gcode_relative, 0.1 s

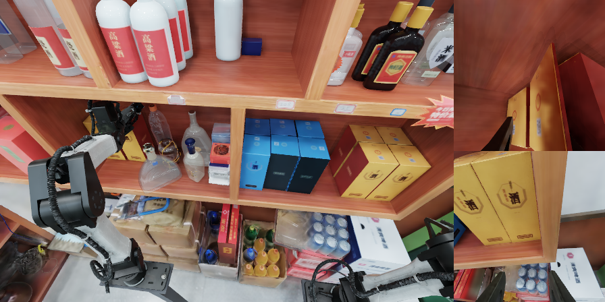R 203 -589 151, 95 4 -32, -1 -99 -16, 45. L 478 507 255, 84 45 -30, -3 -52 -86, 40. Camera -107 12 734, 68 7 -73, 11 -99 0

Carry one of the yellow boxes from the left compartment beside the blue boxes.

T1 G91 G1 X0.0 Y0.0 Z0.0 A0.0 B0.0 C0.0 S45.1
T2 G91 G1 X-0.2 Y-1.2 Z-1.3 A0.0 B0.0 C0.0 S11.7
